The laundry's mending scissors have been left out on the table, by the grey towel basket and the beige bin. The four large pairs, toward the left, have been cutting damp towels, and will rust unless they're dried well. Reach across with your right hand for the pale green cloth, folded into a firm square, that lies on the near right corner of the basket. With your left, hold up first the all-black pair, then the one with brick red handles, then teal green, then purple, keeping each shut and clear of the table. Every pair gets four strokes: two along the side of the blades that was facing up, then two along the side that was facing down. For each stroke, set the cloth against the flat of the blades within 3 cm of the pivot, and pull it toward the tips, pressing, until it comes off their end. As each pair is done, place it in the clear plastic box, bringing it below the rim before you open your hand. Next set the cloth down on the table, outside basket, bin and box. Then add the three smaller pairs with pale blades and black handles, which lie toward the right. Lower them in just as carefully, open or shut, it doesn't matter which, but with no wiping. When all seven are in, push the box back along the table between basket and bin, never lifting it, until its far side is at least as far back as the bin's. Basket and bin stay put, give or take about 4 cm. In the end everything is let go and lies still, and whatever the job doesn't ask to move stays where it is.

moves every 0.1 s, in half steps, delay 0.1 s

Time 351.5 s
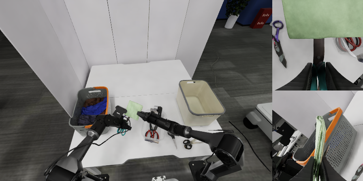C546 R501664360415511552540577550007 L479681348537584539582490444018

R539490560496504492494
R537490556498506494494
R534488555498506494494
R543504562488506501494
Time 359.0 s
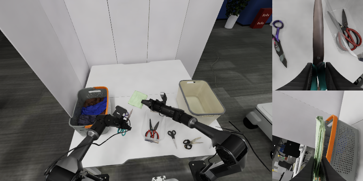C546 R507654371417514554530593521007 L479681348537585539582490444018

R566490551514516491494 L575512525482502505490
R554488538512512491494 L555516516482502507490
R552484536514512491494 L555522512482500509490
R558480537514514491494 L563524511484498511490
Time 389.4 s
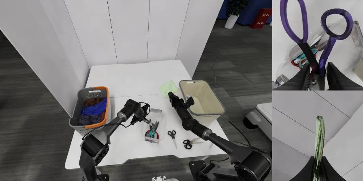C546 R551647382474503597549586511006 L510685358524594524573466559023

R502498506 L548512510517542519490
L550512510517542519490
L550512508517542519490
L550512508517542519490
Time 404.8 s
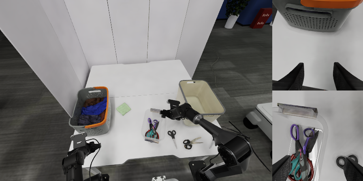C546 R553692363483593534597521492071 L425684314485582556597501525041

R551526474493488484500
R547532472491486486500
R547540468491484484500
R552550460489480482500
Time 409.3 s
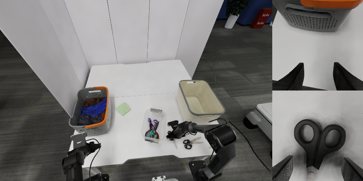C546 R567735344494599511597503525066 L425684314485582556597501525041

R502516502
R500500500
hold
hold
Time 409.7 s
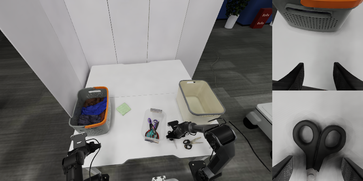C546 R567735344494599511597504524066 L425684314485582556597501525041

hold
R504502500500500498480
R506504502500500498480
R506506500498500498481
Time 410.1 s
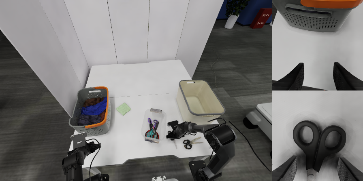C546 R566735345494599512597503524047 L425684314485582556597501525041

R506506498498500498489
R506504498498500498460
R508504498498500498463
R508504496496500498477
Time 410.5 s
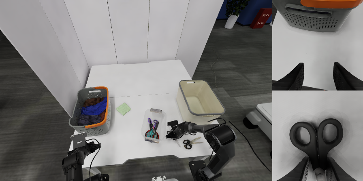C546 R566735345494599512597503524023 L425684314485582556597501525041

R508504496496500498477
R508480496498502498477
R508456498
R510424506500508500490
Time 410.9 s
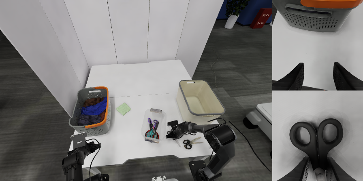C546 R567734344495599510597503524023 L425684314485582556597501525041

R511398520506516502490
R509376532512528505490
R508364536514538505490
R490364536512544507490
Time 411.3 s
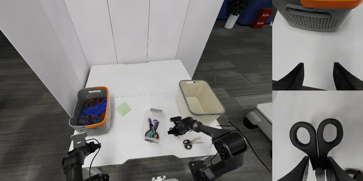C546 R569717347495599514599503513023 L425684314485582556597501525041

R474368537510548510490
R451394534507542512490
R433418529503534512490
R425436527501528512490
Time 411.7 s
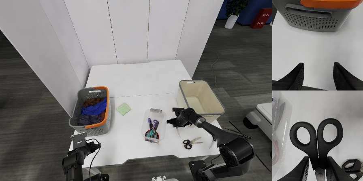C546 R563700354495598519599507488023 L425684314485582556597501525041

R447458516498520508490
R443470515496516508490
R431476517496516510490
R415476522497518512490
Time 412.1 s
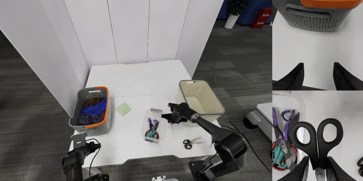C546 R554697357495598517597509478023 L425684314485582556597501525041

R433478515498514510490
R431482513496514510490
R423486513496516510490
R427488513496514510490
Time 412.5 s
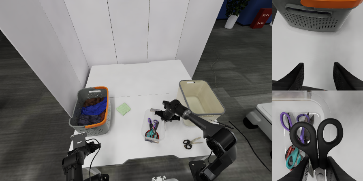C546 R543696361493599516595511470023 L425684314485582556597501525041

R430496509496514510490
R436504507494512508490
R452526504490510502490
R468544499488506499490
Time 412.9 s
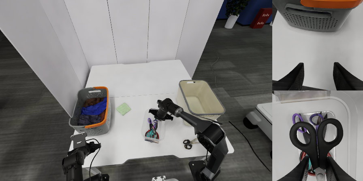C546 R534700364493599513592512463023 L425684314485582556597501525041

R482558495486504497490
R488556495488502497490
R488548497490502496490
R488526499
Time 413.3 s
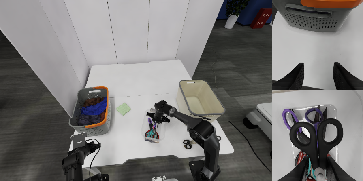C546 R533712363499600504592503461023 L425684314485582556597501525041

R490520498496500500490
R488514501496500502490
R488514501
R486512501498500502490
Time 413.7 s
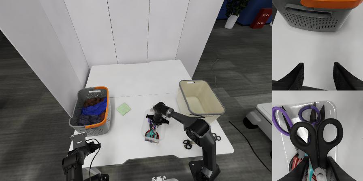C546 R534718362501600500592499461023 L425684314485582556597501525041

R486506501
R486504501498500502490
R486502501
R486504501498500502490
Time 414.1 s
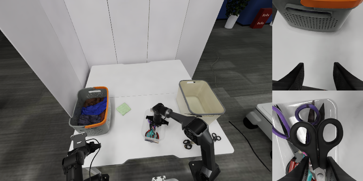C546 R534721362503600498592496461023 L425684314485582556597501525041

R486500503
R486494503
R486488503502502506490
R486484505502502506490
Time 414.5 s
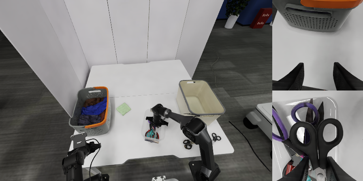C546 R534723361504600496592495461023 L425684314485582556597501525041

R486484503502500506490
R484484503502500506490
R484484503504500506490
R488486503
R492488502
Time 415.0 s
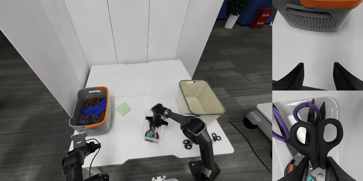C546 R533723362503600497592496461023 L425684314485582556597501525041

R494490502
R496492502
R498496500
hold
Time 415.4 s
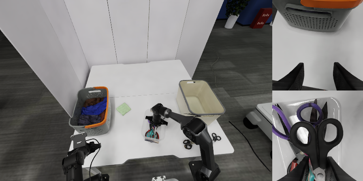C546 R533722362502600498592497461023 L425684314485582556597501525041

hold
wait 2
R500502500498500500514
R500502500498500500511
R502500500500500500518
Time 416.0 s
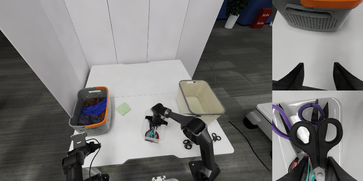C546 R532721362501600498592498461033 L425684314485582556597501525041

R502498500500500498510
R500454500506500506505
R500410502515500511500
R514382497519506515500
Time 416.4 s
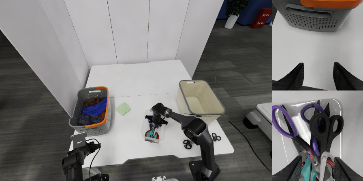C546 R531715363498600503592503461043 L425684314485582556597501525041

R529380487519510513500
R555418472508518510509
R575454467502526506509
R582478464496530504500
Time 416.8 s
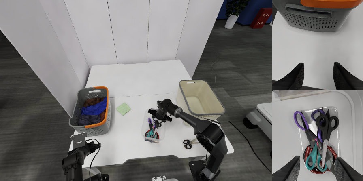C546 R537697360490599513588515456051 L425684314485582556597501525041

R582494458494532502507
R580502456494534502507
R574506459494532504500
R572516459494532504508
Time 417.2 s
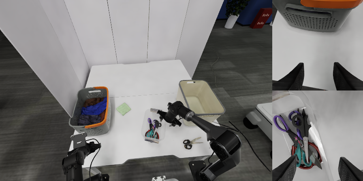C546 R550696353491599512579514440058 L425684314485582556597501525041

R572524457494534502508
R566526457494532502500
R566534459492532500508
R566540461490532500507
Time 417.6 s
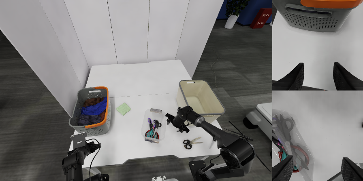C546 R561699345492599511568513428069 L425684314485582556597501525041

R561540465492532500500
R561546467490532500507
R563550467490532498507
R559550471490530498500
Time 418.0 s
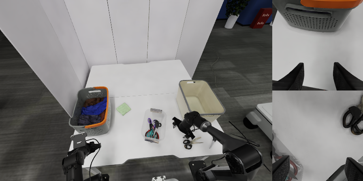C546 R571706340494600507554509416079 L425684314485582556597501525041

R559552473490530498507
R561554473490532496507
R559552475490530496500
R555556478490528496505
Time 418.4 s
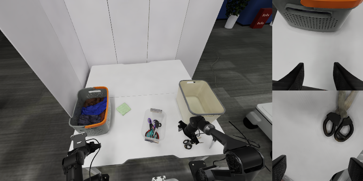C546 R581713335496600504539505408085 L425684314485582556597501525041

R549556480490524496505
R545554480490520496500
R537544482492516498500
R525540487494510498500
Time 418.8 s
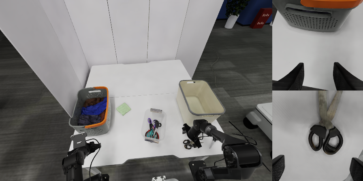C546 R587720333497600501527502404090 L425684314485582556597501525041

R516538489494506498500
R510536492494504498500
R510532490494502498500
R510528490
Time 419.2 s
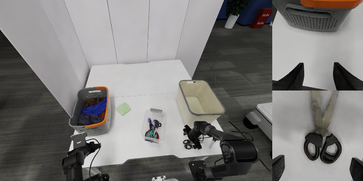C546 R589725333497600500525501403090 L425684314485582556597501525041

R510526490
R510526490
R509526488494502498500
R507520488
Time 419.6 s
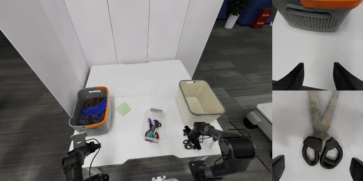C546 R589727333497600500524501403090 L425684314485582556597501525041

R507516488
R506512490
R505510488
R505510488
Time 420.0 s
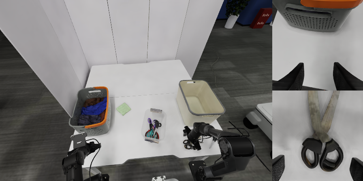C546 R589728333497600500524500403090 L425684314485582556597501525041

R505510488
R506508492
R504504494
R504502498
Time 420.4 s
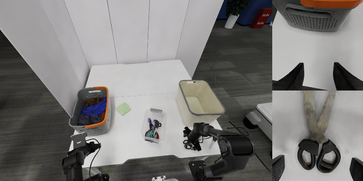C546 R590729332497600498524498403090 L425684314485582556597501525041

hold
hold
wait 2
R500512498502504500500
R502524498502506500500
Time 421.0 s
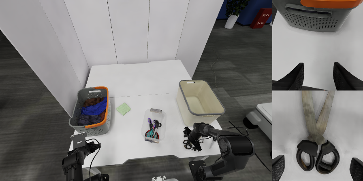C546 R590730331498600498524498403090 L425684314485582556597501525041

R502530498
R502532502
R500522504
R500514502
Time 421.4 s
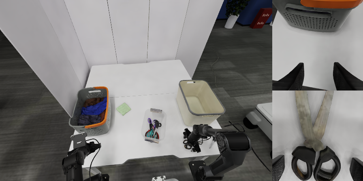C546 R591735331498600498522498402090 L425684314485582556597501525041

R498506502
R498506500
R500506498498502502488
R500506496498502502488
